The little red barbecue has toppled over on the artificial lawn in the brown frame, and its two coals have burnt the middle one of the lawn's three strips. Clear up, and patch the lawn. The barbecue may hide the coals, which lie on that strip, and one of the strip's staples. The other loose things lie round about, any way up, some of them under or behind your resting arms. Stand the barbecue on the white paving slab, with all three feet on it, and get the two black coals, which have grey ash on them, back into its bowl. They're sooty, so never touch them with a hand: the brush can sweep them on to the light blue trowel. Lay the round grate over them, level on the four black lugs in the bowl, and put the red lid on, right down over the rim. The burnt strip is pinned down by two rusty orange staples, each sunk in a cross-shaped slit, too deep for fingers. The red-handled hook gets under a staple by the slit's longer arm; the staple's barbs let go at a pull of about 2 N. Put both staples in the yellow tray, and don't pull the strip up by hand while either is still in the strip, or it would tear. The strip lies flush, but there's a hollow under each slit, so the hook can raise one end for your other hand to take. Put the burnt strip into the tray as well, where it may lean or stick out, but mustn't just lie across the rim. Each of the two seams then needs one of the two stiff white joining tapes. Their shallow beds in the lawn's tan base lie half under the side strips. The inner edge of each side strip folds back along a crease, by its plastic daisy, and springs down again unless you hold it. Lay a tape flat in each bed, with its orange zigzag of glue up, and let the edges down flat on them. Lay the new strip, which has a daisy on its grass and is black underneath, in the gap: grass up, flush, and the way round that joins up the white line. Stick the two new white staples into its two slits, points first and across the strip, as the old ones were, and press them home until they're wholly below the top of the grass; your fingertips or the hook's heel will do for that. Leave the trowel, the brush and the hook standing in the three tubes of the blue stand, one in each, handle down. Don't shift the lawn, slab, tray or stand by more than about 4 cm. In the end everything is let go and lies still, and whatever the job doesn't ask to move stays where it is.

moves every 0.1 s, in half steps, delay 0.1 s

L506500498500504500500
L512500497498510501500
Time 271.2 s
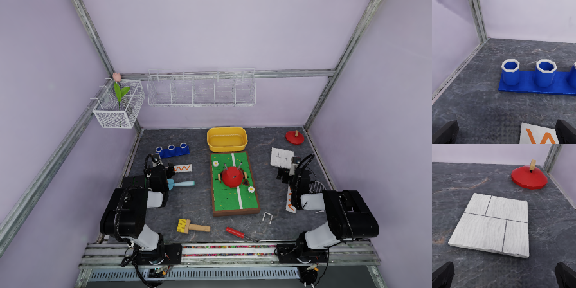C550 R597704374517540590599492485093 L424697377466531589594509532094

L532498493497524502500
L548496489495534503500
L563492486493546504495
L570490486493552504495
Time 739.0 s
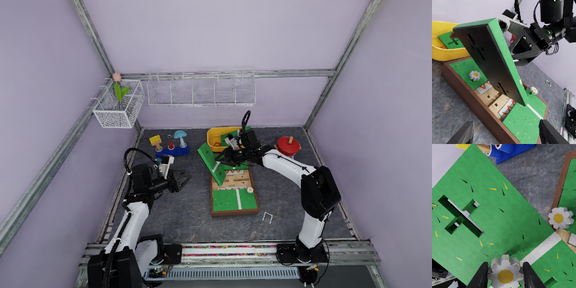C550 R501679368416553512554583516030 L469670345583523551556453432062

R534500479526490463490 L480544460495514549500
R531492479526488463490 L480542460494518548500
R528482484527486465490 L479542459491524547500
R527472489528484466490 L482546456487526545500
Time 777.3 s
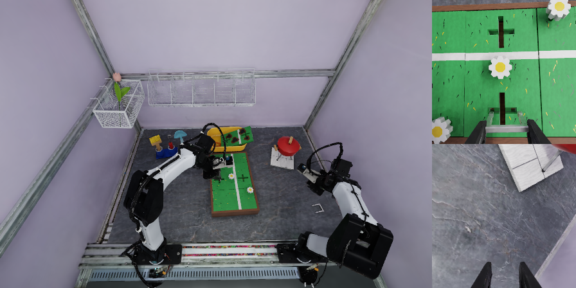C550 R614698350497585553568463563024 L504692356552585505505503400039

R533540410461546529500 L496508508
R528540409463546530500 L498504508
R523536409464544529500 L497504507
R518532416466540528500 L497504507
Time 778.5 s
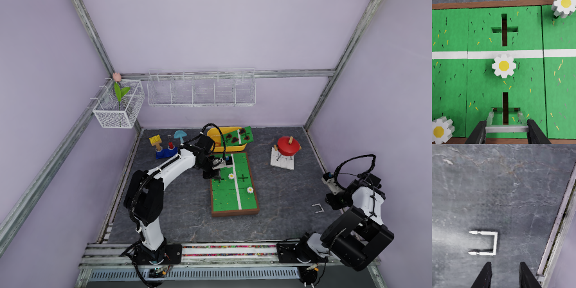C550 R629703328501594533596490527024 L503693357552585507506505400039

R486520466485510517500
R488520467485510517500
R488520467487510516500
R485520471487508516500
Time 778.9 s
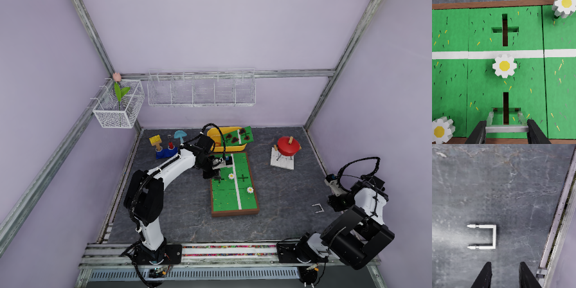C550 R631703325501595531597492522024 L503693357552585507506505400039

R483518475487506516500
R480518477488504515500
R479516480487504513500
R479516480489504512500
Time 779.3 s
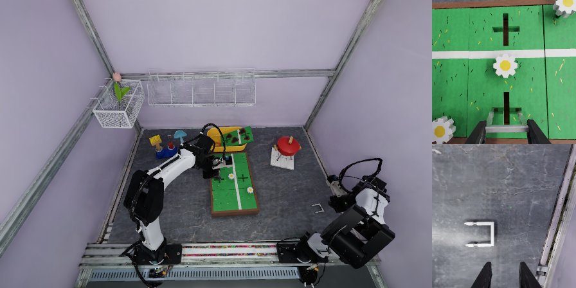C550 R632704324501595531598493520024 L503693357552585507506505400039

R479516480489504512500
R479516480490502514500
R478516481490502514500
R478516481490502514500
R476516482490502514500
R476516482490502514500
R475516481490500514500
R475516481488500515500
R475516481490500514500
R478516481490500514500
R478516481490500514500 L500500500499500503500
R478516481490500514500 L500498500497500507500
R476516482490500514500 L501496502497500509500
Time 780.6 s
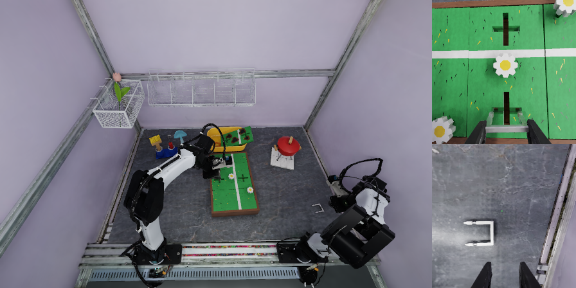C550 R632704324501595530598493519024 L503694357551586507506505400039

R476516482490500514500 L502492503497500509500
R476516482490500514500 L504484502498500508500
R476516482490500514500 L503484501499500506500
R476516482490500514500 L505486497
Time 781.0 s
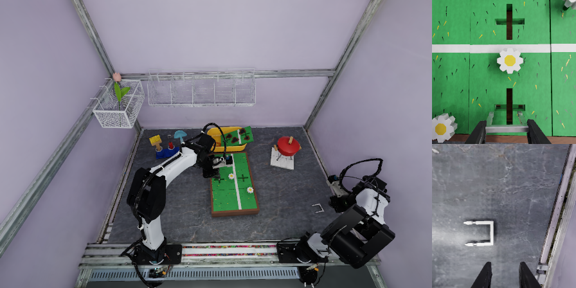C550 R632704324501595530598493519024 L502695358547588506507503400039

R480514485491500511500 L505488494
R485512488492500510500 L507488496
R490508492496500505500 L509488496
R494506495 L509488496
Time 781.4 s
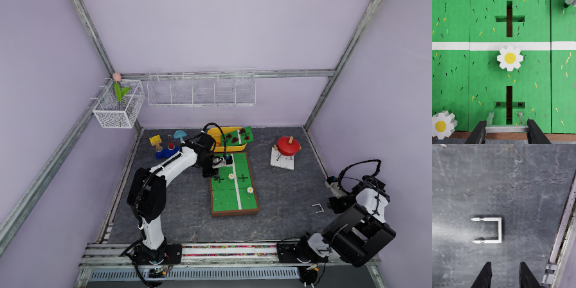C550 R630705322497596527598498519024 L502695358546588506507503400039

R495504496 L509486496
R495504496 L509486496
R495504496 L511486498
R495504496 L511486498
R495504496 L511486498
R495504496 L511486498
R495504496 L509486496
R495504496 L508488497
